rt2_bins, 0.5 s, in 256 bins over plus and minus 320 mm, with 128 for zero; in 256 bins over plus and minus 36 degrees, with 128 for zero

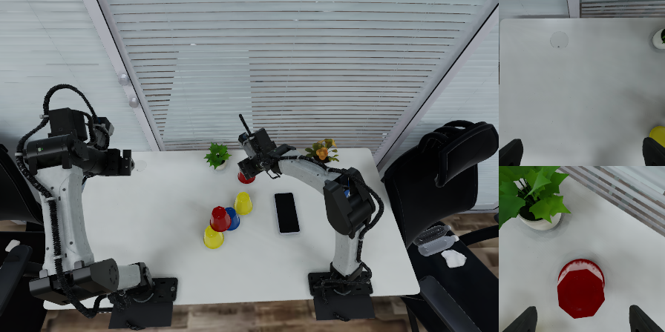R 405 -33 101, 46 32 -83, 57 -82 0, 75. L 273 353 309, 48 -1 -88, -1 -100 1, 94. Camera -151 8 926, 56 -4 -83, -4 -100 2

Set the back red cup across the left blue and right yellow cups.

0 131 130 120 128 129 128 49 128 128 128 128 128 128 0
